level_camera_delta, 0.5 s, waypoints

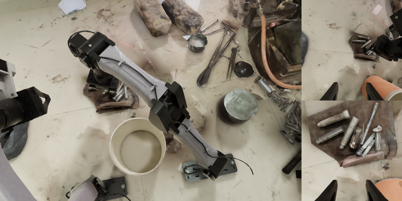R -166 664 285, -11 99 -4, 98 11 -15, 46. L -294 471 165, 3 85 53, 94 -21 28, 45. Camera 787, 0 94 33, 100 0 0

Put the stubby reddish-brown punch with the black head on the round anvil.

R500526525511495494501 L443501494492512524501
